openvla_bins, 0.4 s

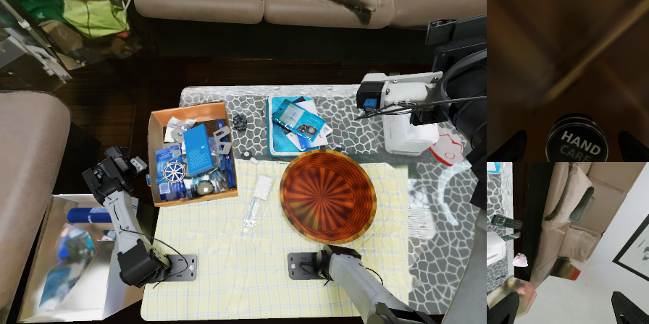R 279 -154 346, 14 -70 70, -29 -70 -65, 92. L -544 53 1155, -22 16 96, 66 -71 27, 92. Camera 736, 1 -34 -94

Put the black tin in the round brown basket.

128 128 128 128 128 128 255 128 127 128 127 129 129 137
